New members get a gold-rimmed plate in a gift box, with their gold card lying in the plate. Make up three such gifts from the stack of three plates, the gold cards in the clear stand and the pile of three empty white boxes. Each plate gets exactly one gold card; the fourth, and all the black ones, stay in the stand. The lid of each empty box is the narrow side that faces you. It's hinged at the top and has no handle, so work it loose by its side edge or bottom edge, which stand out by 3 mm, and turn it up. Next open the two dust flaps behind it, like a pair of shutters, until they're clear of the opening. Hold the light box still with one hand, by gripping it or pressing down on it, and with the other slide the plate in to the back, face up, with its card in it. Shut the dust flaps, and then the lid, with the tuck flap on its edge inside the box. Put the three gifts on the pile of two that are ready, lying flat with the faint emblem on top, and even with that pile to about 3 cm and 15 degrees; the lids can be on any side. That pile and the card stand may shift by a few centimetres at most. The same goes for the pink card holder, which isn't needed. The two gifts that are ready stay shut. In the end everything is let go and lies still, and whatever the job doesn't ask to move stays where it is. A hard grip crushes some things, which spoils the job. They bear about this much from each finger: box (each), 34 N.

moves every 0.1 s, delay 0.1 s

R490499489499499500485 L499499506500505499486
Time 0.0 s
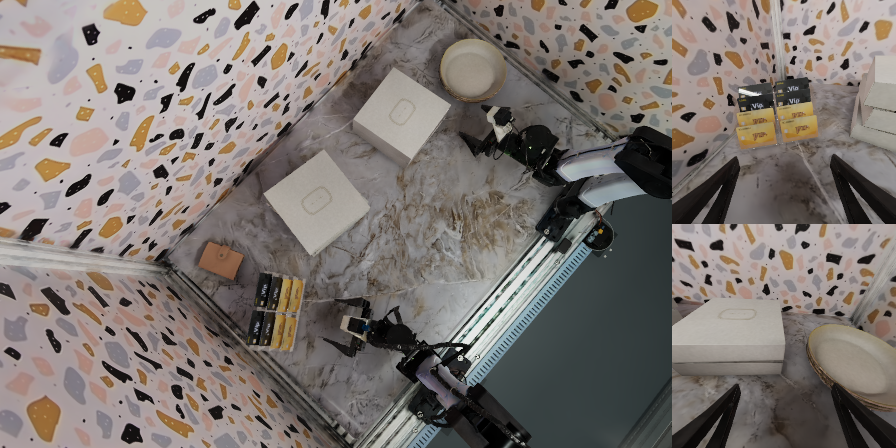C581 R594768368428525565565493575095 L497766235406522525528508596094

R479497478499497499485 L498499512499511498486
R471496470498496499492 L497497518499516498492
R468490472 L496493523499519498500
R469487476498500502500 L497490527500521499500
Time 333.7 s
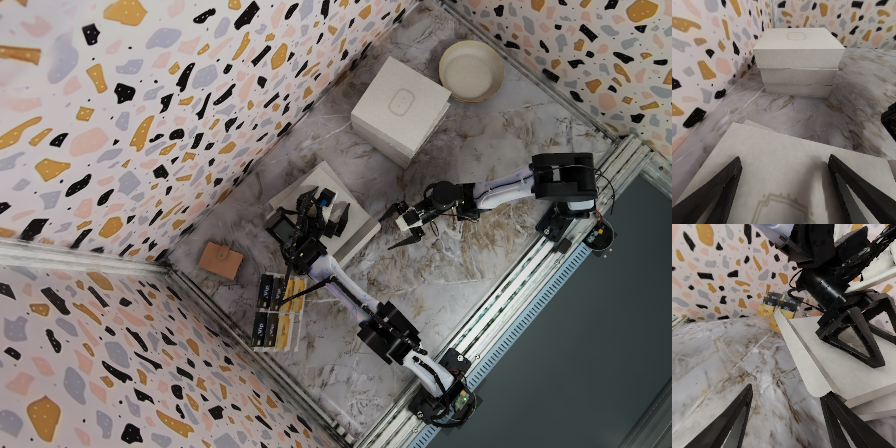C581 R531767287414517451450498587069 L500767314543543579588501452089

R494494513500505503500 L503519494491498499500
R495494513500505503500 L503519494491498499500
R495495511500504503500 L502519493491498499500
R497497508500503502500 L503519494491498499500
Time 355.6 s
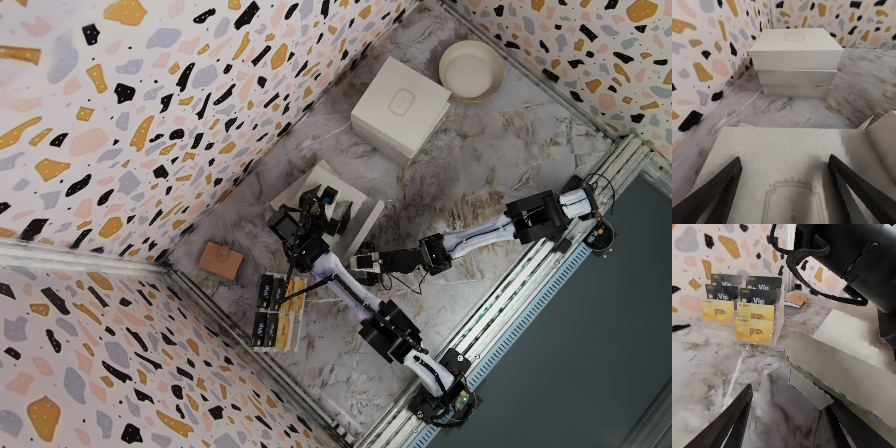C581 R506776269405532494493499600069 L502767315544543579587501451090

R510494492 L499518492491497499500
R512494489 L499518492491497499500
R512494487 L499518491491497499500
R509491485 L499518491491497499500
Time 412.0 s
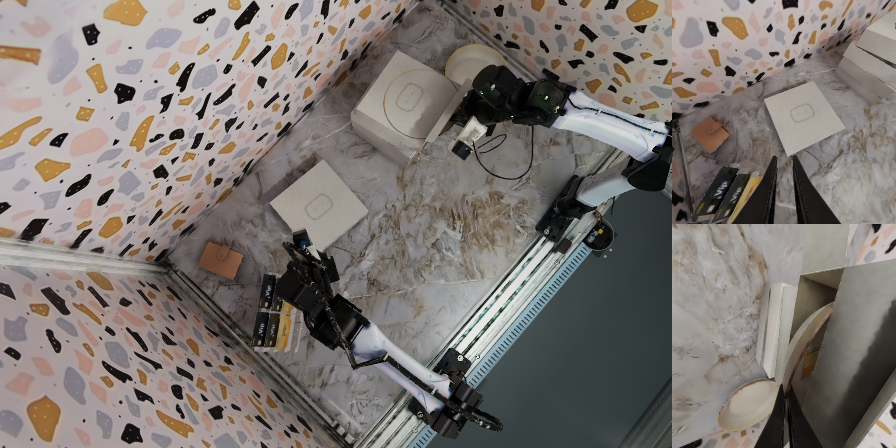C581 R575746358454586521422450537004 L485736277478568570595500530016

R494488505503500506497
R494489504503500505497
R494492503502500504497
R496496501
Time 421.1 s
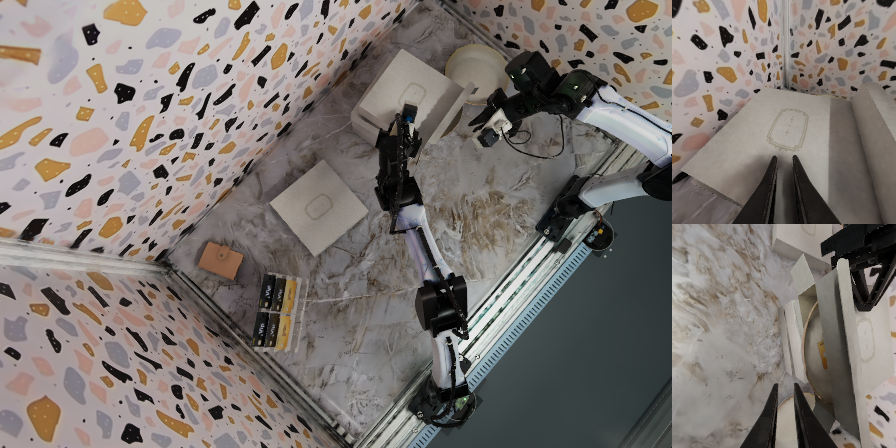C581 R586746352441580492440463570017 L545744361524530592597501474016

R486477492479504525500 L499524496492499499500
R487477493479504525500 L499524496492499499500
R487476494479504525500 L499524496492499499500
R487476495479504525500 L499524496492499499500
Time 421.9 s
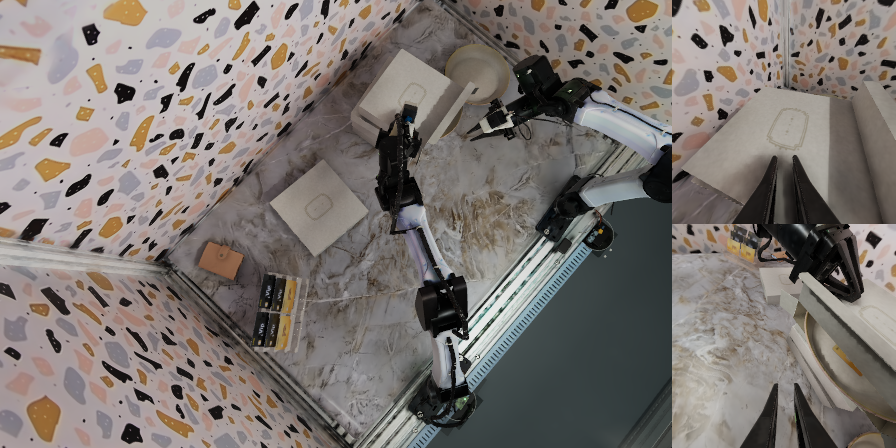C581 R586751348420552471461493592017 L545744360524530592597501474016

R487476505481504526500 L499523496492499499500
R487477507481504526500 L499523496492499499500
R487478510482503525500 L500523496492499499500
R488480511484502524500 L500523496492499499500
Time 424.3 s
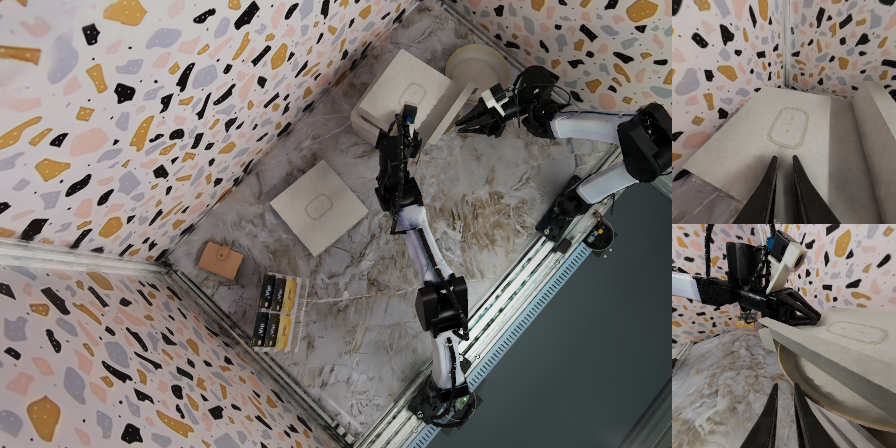C581 R578748354406509467469518593017 L545744360524531592597501475016

L500523497493499499500
R500500500 L500500500500500500500
R500500500500500500500
hold
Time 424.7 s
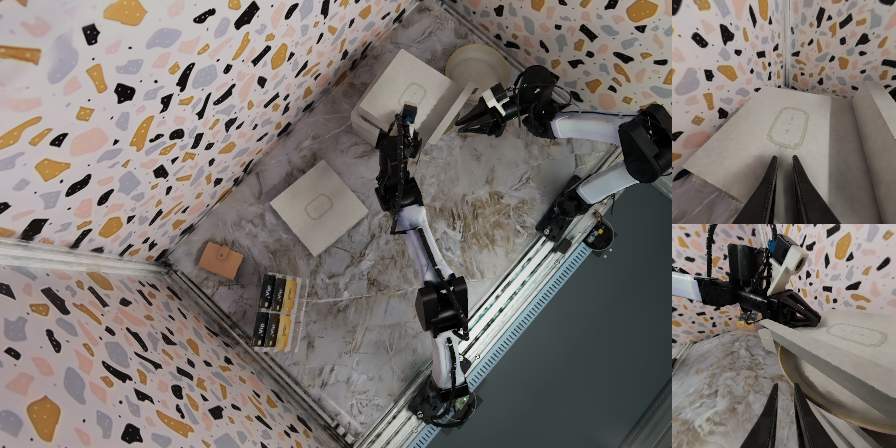C581 R578748354406509467469517594017 L545744360524531592597501475016

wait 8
L500505500496499500500
L500508499493499500500
L499509499491499500500
L499511499493500500500
L499513500496500499500
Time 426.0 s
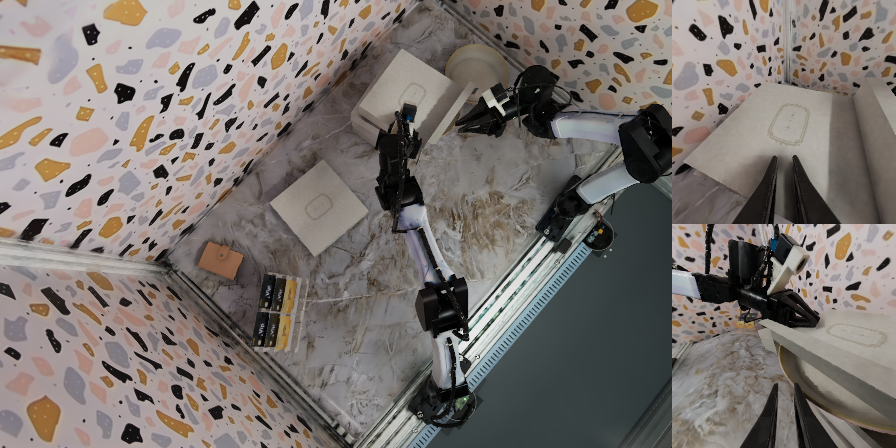C581 R578748354406509467469517594017 L544745359523536590597500476016

L499515500
L499515500
L500515500
L501516500497500498500
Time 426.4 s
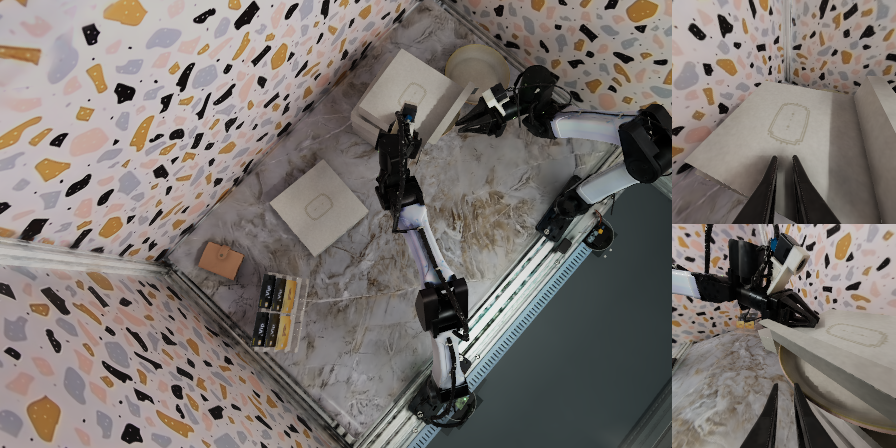C581 R578748354406509467469517594017 L544745359523535591597501475016

L502516500496500498500
L501515499496500498500
L501515499496500498500
L500516499496500498500
L501516499496500498500
L501516499496500498500
L501516499496500498500
L500516499496500498500
L500515499496500498500
L501516499496500498500
L501516499496500498500
R493501501502503499500 L501516499496500498500
R487502502503506499500 L500516499496500498500
R483502503505509499500 L501516499496500498500
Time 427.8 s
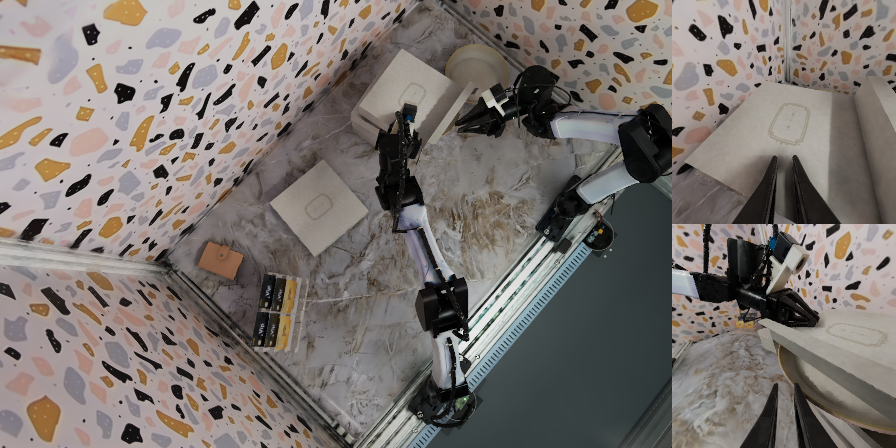C581 R577748353406509468470517594017 L544745359523535591597501475016

R481501507506512499500 L501515499496500498500
R482500511506514499500 L501516499496500498500
R483500513506515500500 L500516499496500498500
R487505512503513497500 L500516499496500498500
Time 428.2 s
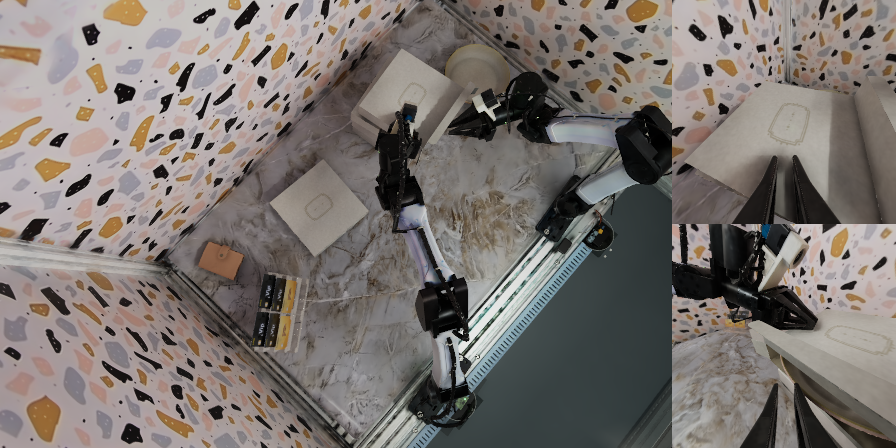C581 R571749353404513477478512597017 L544745359523535591597501475016

R491511511500512494500 L501515499496500498500
R493510510499512495500 L501515499496500498500
R492508510500512496500 L501515499496500498500
R491505509502511497500 L500515499496500498500
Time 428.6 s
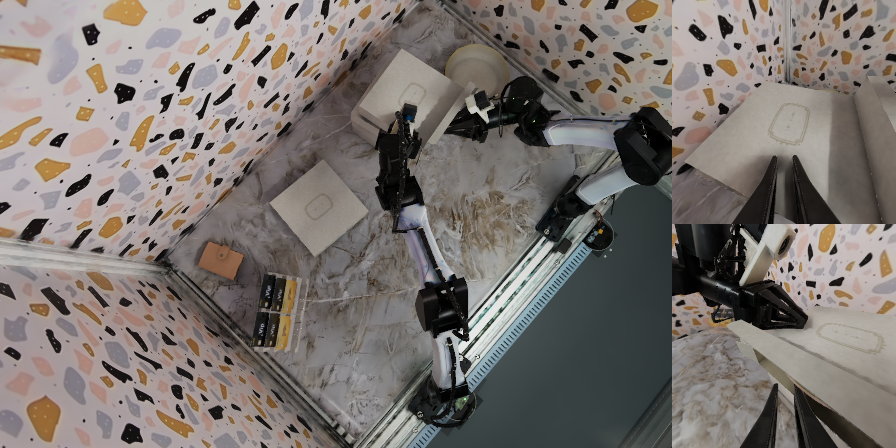C581 R568751355402517486487511599017 L544745359523535591597501475016

R491503509502511498500 L501515499496500498500
R491502509503511498500 L501515499496500498500
R491501509503512499500 L501515499496500498500
R494499508503509500500 L501515499496500498500
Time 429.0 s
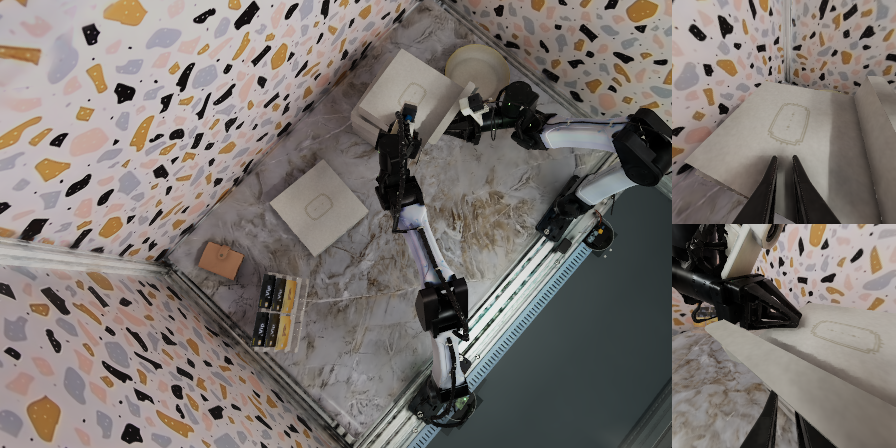C581 R566753356402520494496509599017 L544745359523535591597501475016

R497497508502507501500 L501515499496500498500
R499495508502505501500 L501515499496500498500
R499494506502504502500 L500515499496500498500
R509494502497497503500 L501515499496500498500
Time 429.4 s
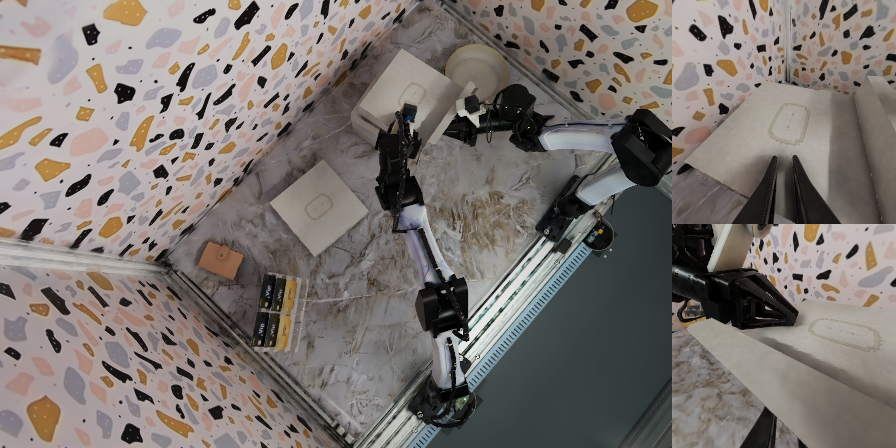C581 R565754356402522497499509600017 L544745359523535591597501476016

R519493498493489504500 L501515499496500498500
R528492493489482504500 L501515499496500498500
R534494488487477504500 L501515499496500498500
R529494483490486499500 L501515499496500498500
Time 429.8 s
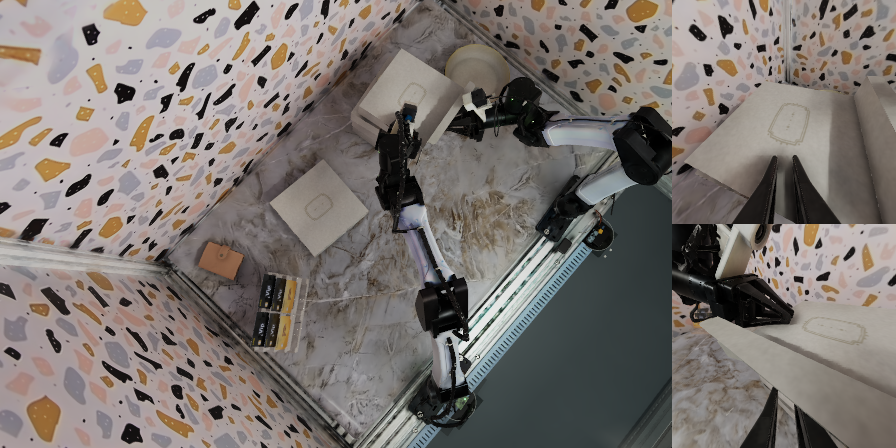C581 R571753358402518488490515598017 L544745359523535591597501476016

R523493482495497495500 L501515499496500498500
R520490485500508492500 L500515499496500498500
R521492490502514489500 L501515499496500498500
R520501495502518486500 L501515499496500498500
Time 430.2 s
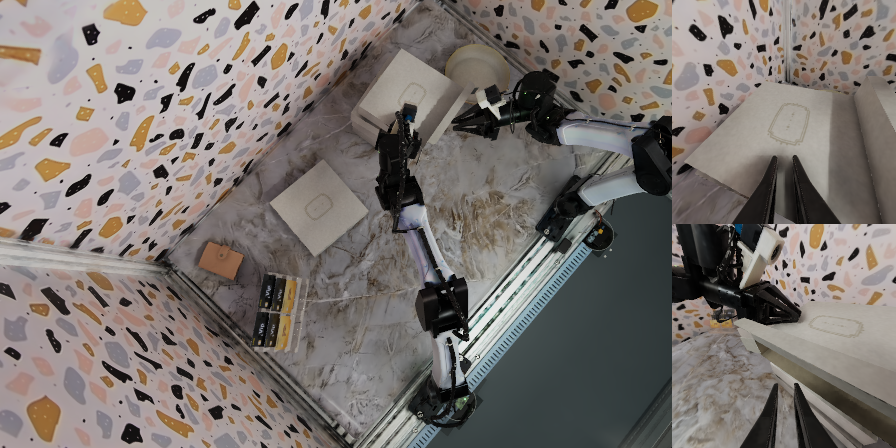C581 R577747355403520490493516599017 L544745359523535591597501475016

R520509499501521484500 L501515499496500498500
R521513500501522483500 L501515499496500498500
R522513501501523482500 L501515499496500498500
R521512503501522483500 L501515499496500498500
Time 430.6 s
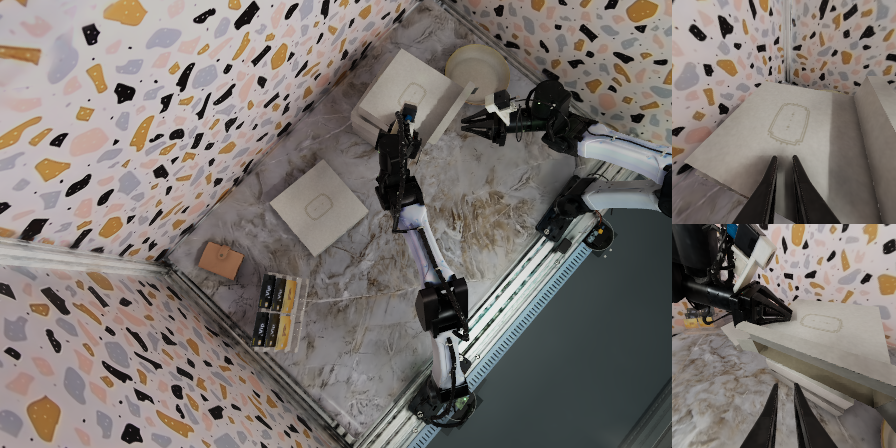C581 R581744354406532509513511599017 L544745359523535591597501475016

R520511504501521485500 L500515499496500498500
R518509505501519487500 L500515499496500498500
R517504506501517489500 L501515499496500498500
R516499506501516491500 L501515499496500498500
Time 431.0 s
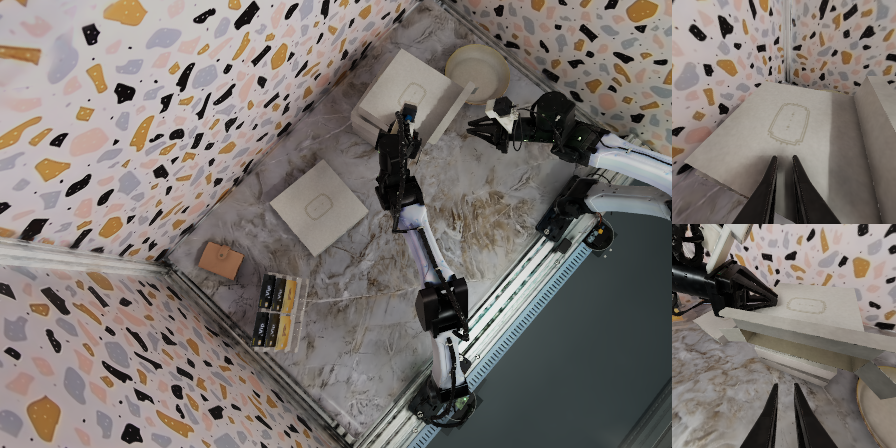C581 R586747353414544525530505595017 L544745359523535591597501475016

R514495506502516493500 L501515499496500498500
R512492505502513495500 L501515499496500498500
R509493505502510497500 L501515499496500498500
R506493505501507499500 L501515499496500498500
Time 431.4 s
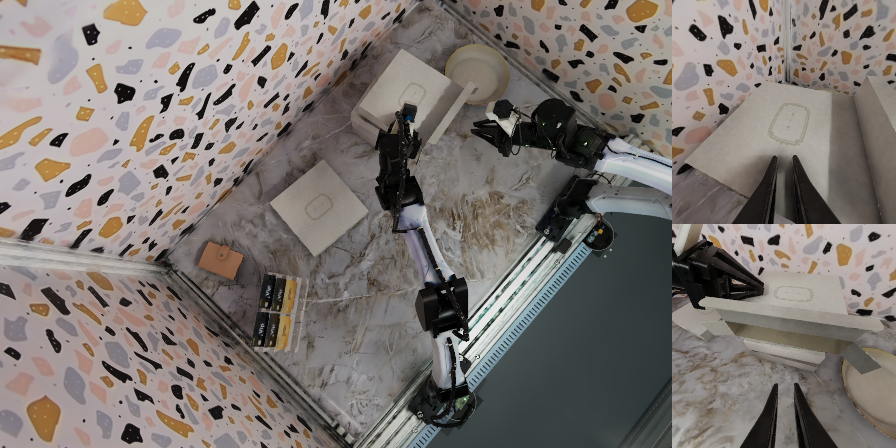C581 R589748354421550535541501591017 L544745359523535591597501475016

R504493503501504501500 L501516499496500498500
R502491502500503502500 L501515499496500498500
R501490501501502503500 L501515499496500498500
R500489500501501503500 L500515499496500498500
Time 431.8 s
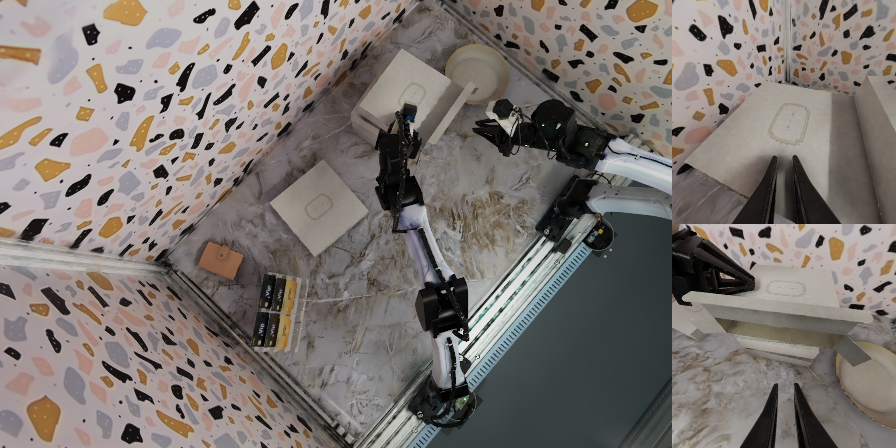C581 R590748355423552538544500590017 L544745359523535591597501475016

R499490500501501503500 L500515499496500498500
R499493500 L501515499496500498500
R499497500 L501515499496500498500
L501515499496500498500
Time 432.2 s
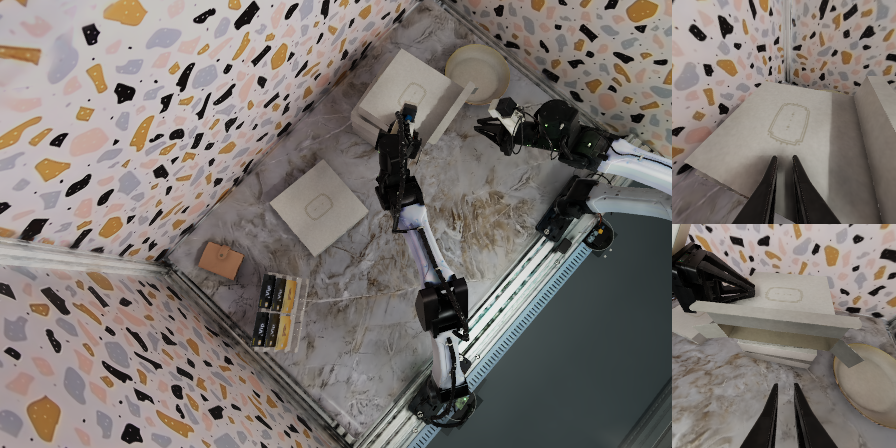C581 R590746355422550539545500589017 L544745359523535591597501475016

L501515499496500498500
L501515499496500498500
L501515499496500498500
R506503513501499503540 L500506499498500498540
R513507526502498505540 L501496499499500499540
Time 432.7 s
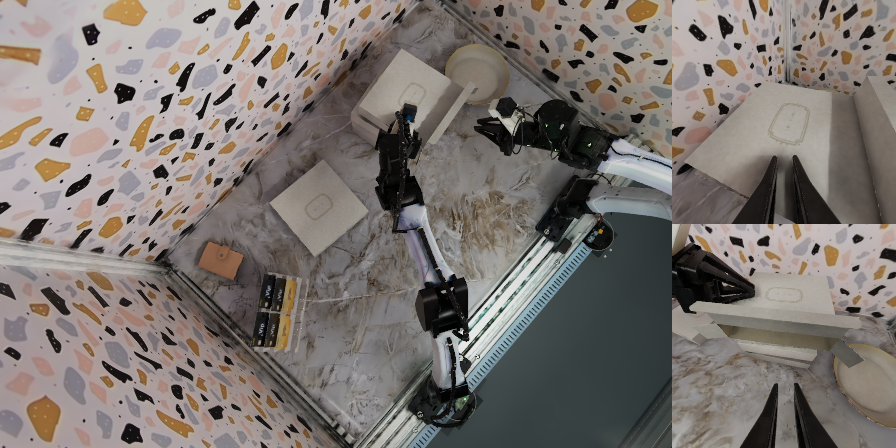C581 R590746355422550538545501589035 L544745359523535591597501476034

R518512536503497507534 L501488499500500499540
R513516525503494504514 L501486500500500499525
R509518520503491504508 L500477500502500500516
R509515522504490506500 L500467501504500500500
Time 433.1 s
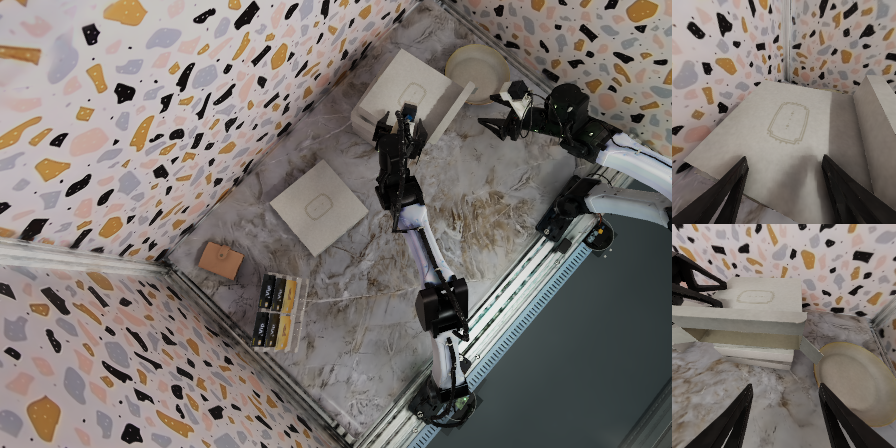C581 R596748367421545542547502588069 L544745359523537590597500475079

R514517529505491507500 L500458502506500500500
R510516521504491506500 L500457503508500500500
R502509506504491505500 L500446504512500501500
R497504495503491503500 L499435506515500502500
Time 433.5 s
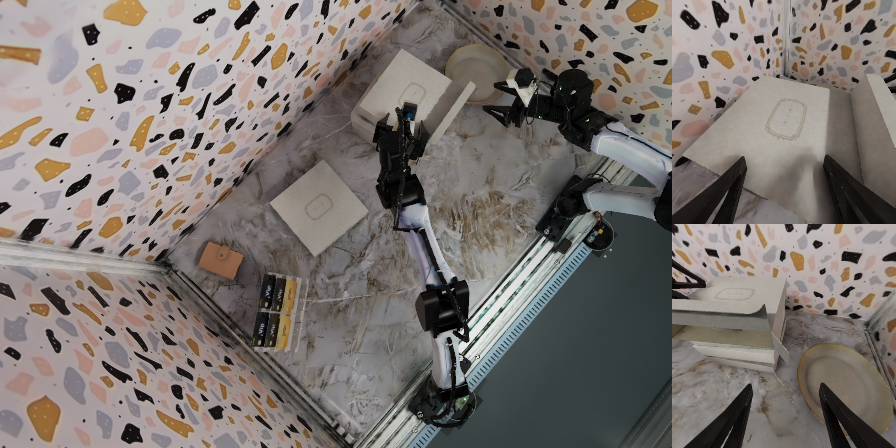C581 R601751377418540541546502589069 L545744358523541588597497475079

R491505497502493502500 L499424507518500503500
R493509497500495500500 L499425508519500503500
R488510503500497500500 L500422508521500504500
R483506505500497500500 L500433507519500503500
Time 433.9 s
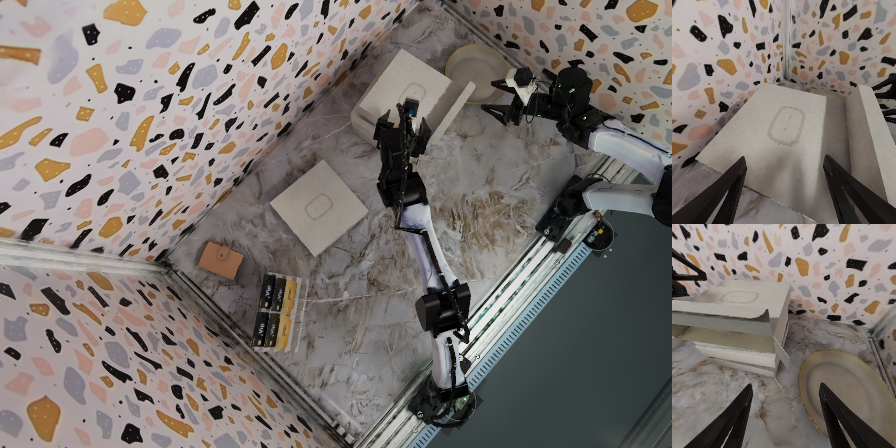C581 R599752377416538539542502591069 L545739358523540589597498476079

R479503510 L500436507518500503500
R478501514 L499439506518500503500
R479501515 L499441506518501503500
R483501507 L499442507518501503500
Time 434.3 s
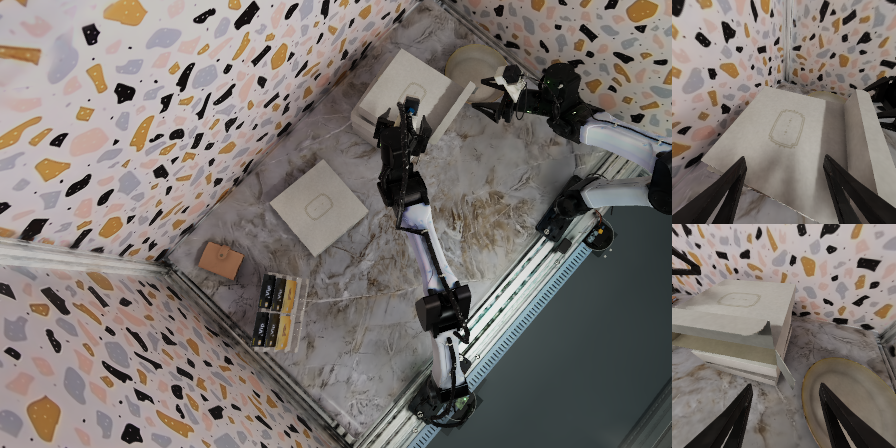C581 R592752380415538536540501592069 L544737358523540589597498476079

R488502498 L500442507518501503500
R492501492 L493452495516500503500
R493501491 L485470482512498503500
R496501492 L484481474508498502500
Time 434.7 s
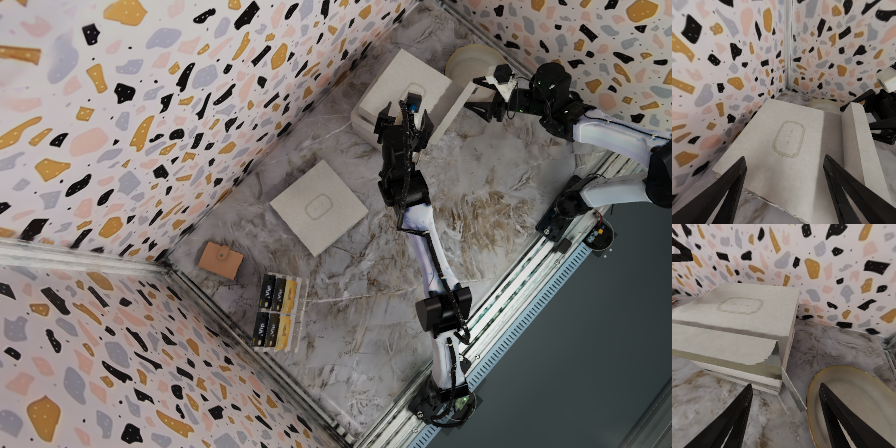C581 R588752379415539536539501592069 L544734357522537590597499477079

R500501489 L477475469509497503500
R503501486 L473466468511497504500
R504503484 L477464470512498504500
R504507483 L479468470511498505500
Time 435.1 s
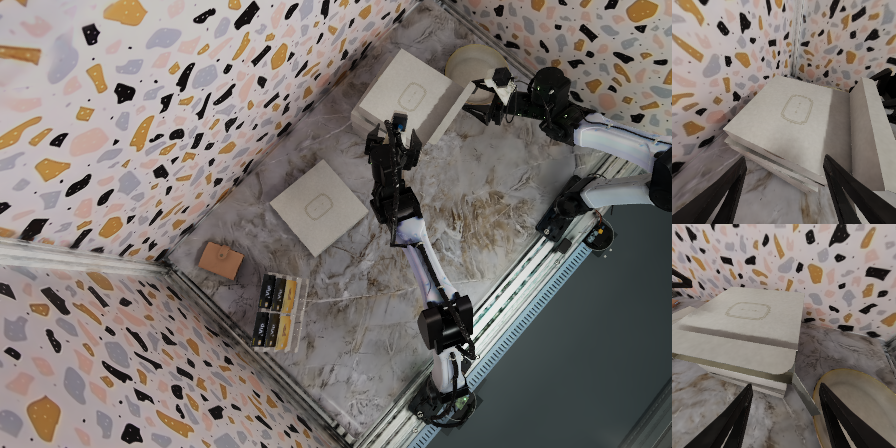C581 R586749375414536537540500592069 L536739347517541590598496483079

R504511482 L480474469510498505500
R504513483 L482477471508499505500
R503513483 L480478470508499505500
R502513484 L478478469508499506500
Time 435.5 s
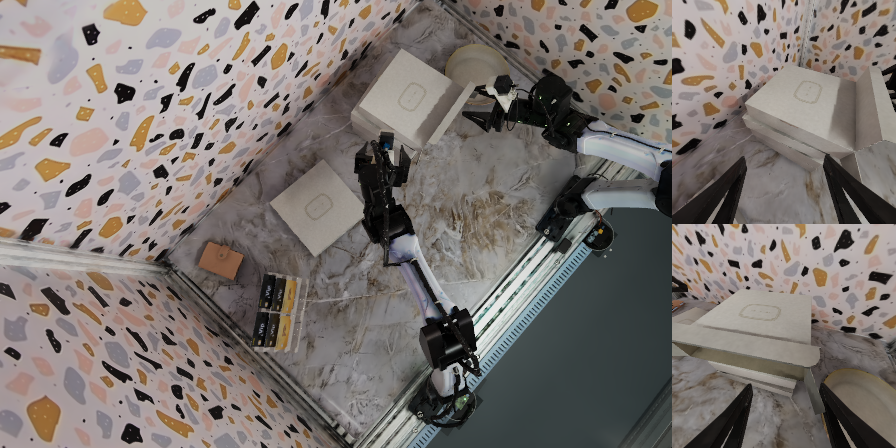C581 R586748371414535537539499592069 L529741337513543589599495488079

R501515485498501498500 L481480470508499506500
R499515486498501498500 L480481470508499506500
R497515488498501498500 L480482469507499506500
R497513490 L482482471507500506500
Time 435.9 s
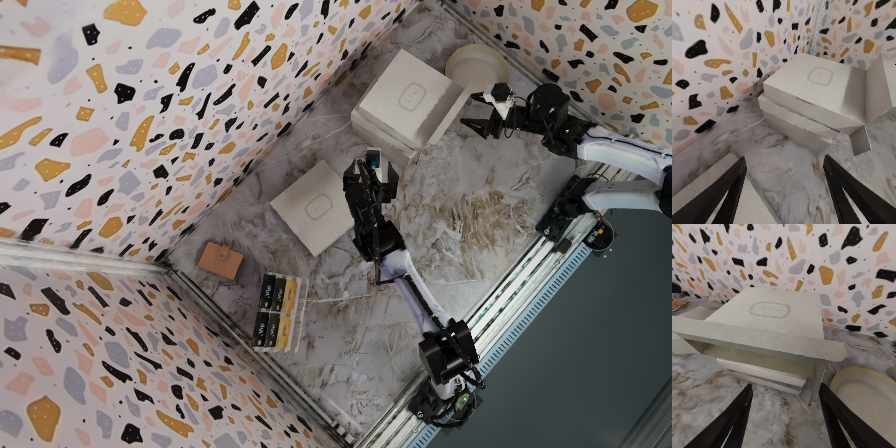C581 R584750366414537536539500592069 L522745327509546588600494493079

R495512492 L480484470507500506500
R493512495 L480486469506500506500
R493512496 L483487471506500506500
R493513499 L482487470506500506500
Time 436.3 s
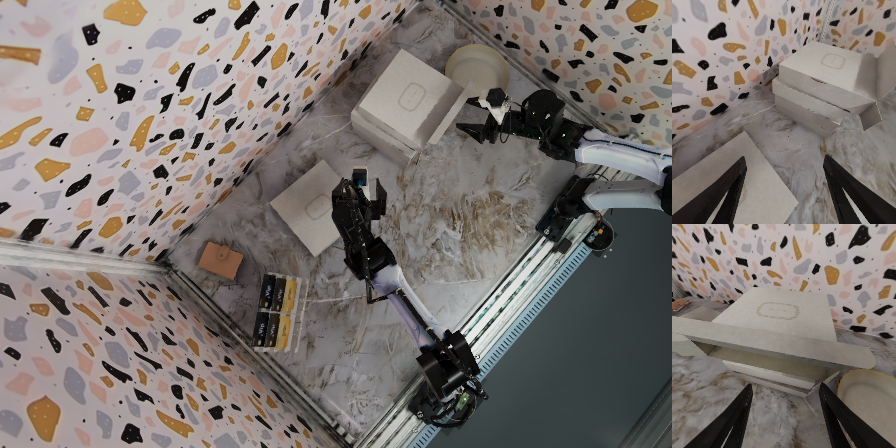C581 R581750364414537536539500592069 L515748317505548588600493498079

R492510501 L482488469505500506500
R492507502 L483488472505500507500
R491504504 L482490470504500507500
R491500507 L482493468503500506500
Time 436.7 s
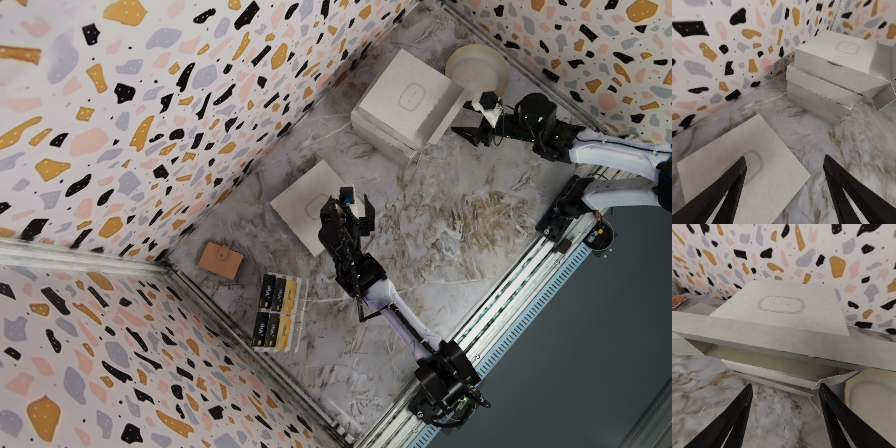C581 R579753363415539536540501592069 L508751307501550587600494502079

R491499507 L484494470503501505500
R494500505 L483496468503500505500
R496500503 L484497467502500505500
R498500502 L487496470502501504500
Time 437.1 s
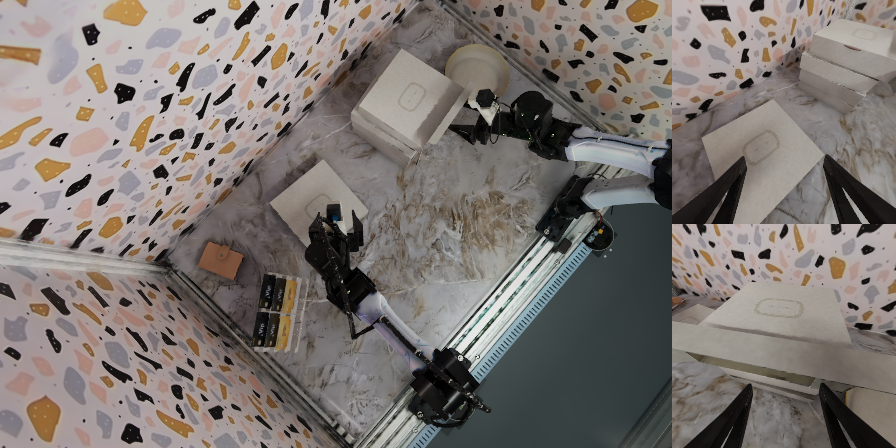C581 R578753365415539537540501592069 L500755297497552585600495507079

R504499491 L485496469502501505500
R509497480 L485498468501501505500
R513497476 L487499470501501504500
R506505470499506499500 L487498471501501504500
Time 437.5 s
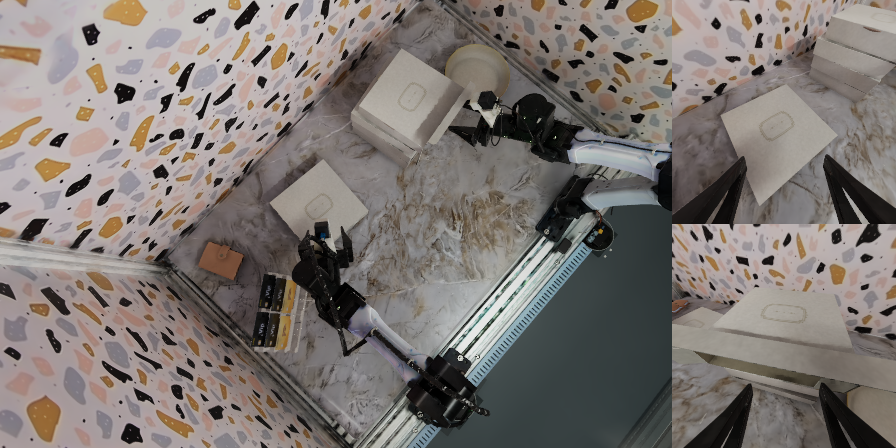C581 R578748360413534537539499592069 L493758287493555583599495511079

R496515467497512497500 L488498472501501504500
R489521463496516495500 L488500471501501504500
R497520480497517495500 L493499479502502503500
R498518489498521496500 L500495489503503503500
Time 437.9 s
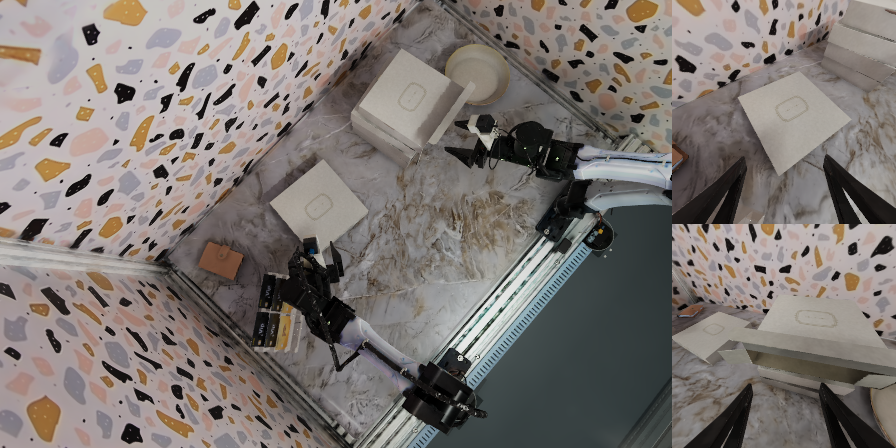C581 R572748344414534538541501591069 L487761278490557581599496515079

R494516490498523496500 L505493497503505503500
R487512481499522497500 L507492500503505503500
R489506486500520499500 L506492500503504503500
R494505494500520499500 L506491501504504503500
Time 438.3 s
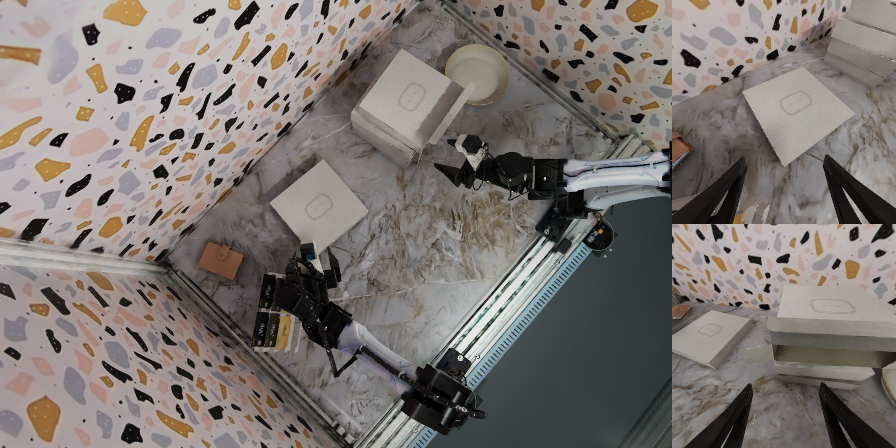C581 R567750335421537550554501584069 L487761277490558581599496515079

R497507497501519499500 L505491501504504503500
R497508496501517498500 L504491502504503503500
R498509495501514497500 L502490502504502504500
R501509498501513497500 L500491502503501503500
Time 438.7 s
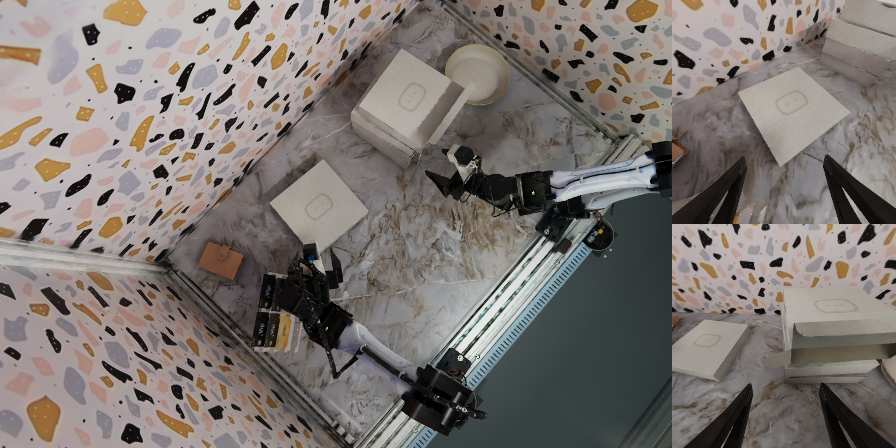C581 R563750331428536559564502577069 L488760277492556582599496512079

R502509500501511497500 L499494501502500502500
R503511500501509496500 L498497501
R503511500502508496500
R502511500502508496500
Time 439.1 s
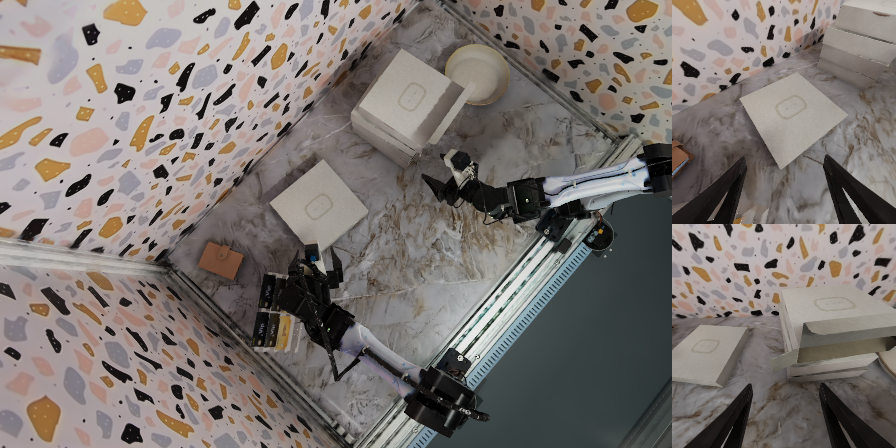C581 R561749329432536563569504572069 L488759277492554584599498511079

R501511499502507496500
R502511501502506496500
R504511503502505495500
R506511505502504495500
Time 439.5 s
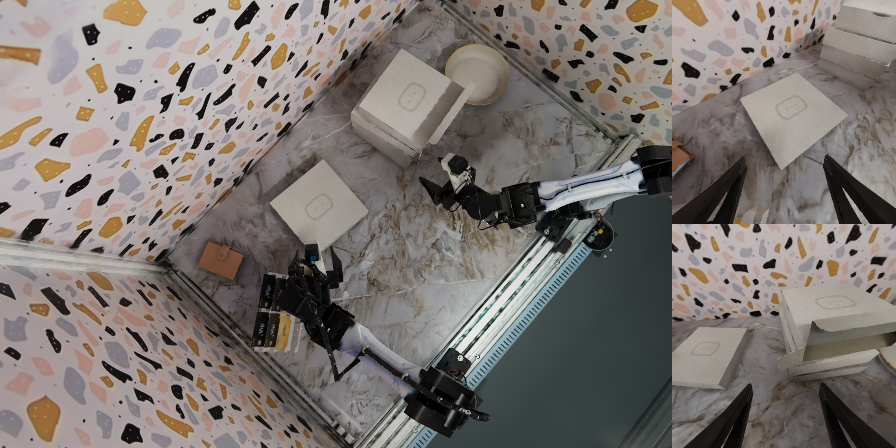C581 R560750328434536566571504570069 L488759277492554584599498511079

R505510505502504495500
R505510504502503495500
R505510504502503496500
R505509503502502496500
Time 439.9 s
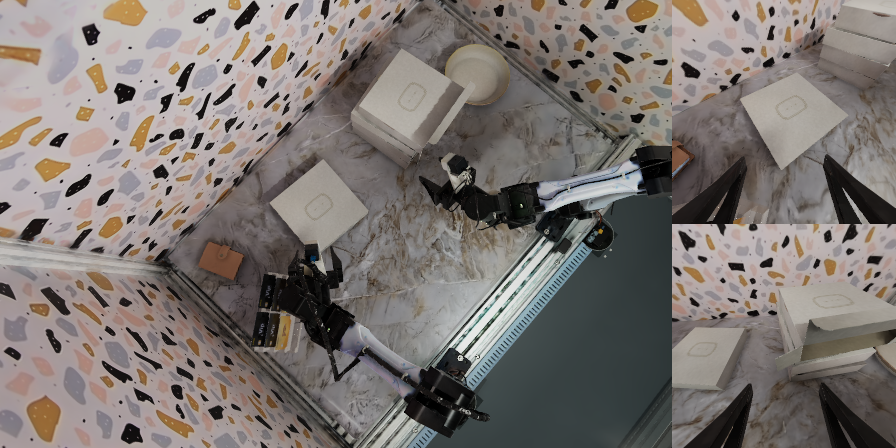C581 R561750328436537567573502568069 L488759277492554584599498511079

R504507502502501497500
R503505501
R502504501
R502504501
